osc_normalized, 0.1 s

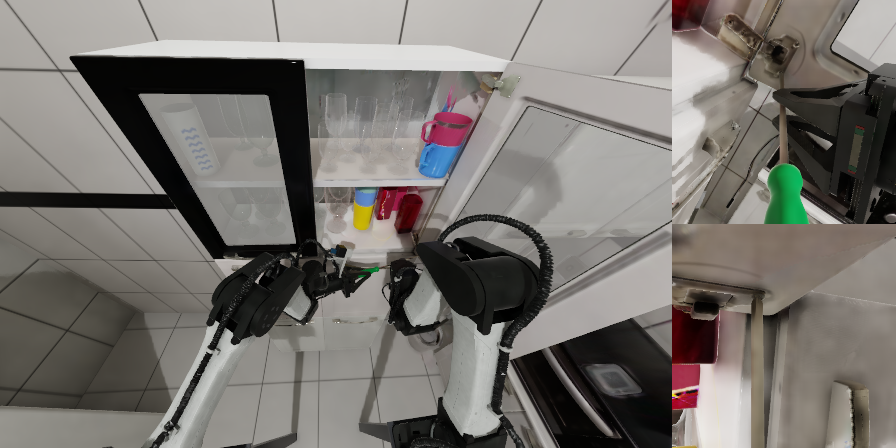R 405 -294 6, 83 -42 -37, -45 -8 -89, 21. L 378 -160 14, 22 -98 -3, -85 -20 48, 19. Camera 54 -21 582, 69 -9 -72, -11 -99 2

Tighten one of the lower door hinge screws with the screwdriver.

[0.007, -0.002, 0.003, 0.000, -0.006, 0.000, 0.54, 0.000, 0.000, 0.000, 0.054, -0.236, -0.007, 1.00]
